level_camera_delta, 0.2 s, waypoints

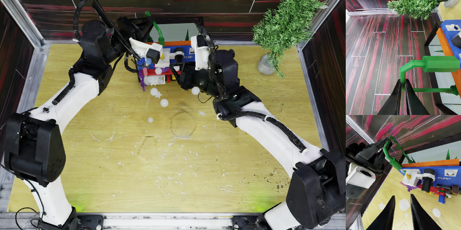R 19 601 435, -67 34 66, 72 53 45, 31. L -61 536 545, 72 -2 69, 0 100 3, 7. Camera 857, 1 91 42, 100 -1 0

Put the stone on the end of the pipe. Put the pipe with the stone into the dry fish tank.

R500500500500500500499 L498523503497499501493
